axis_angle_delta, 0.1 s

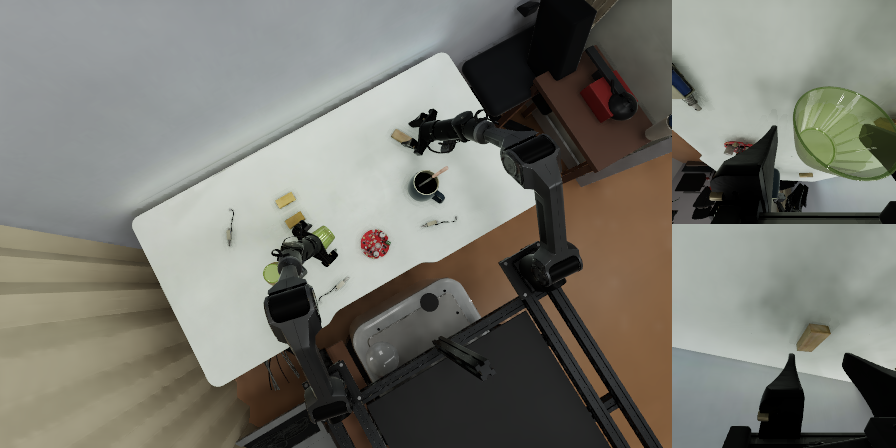R 508 -265 53, 44 37 -82, -64 77 0, 62. L 362 137 31, 10 -41 -91, 96 27 -1, 99. Camera 225 162 1258, 13 -7 -99, -50 -87 0

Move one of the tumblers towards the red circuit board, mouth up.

right gripper: 6.2
left position: 0.0 -0.6 -0.3; rotation: 0.07 -0.55 -0.83 1.1; gripper: 5.8
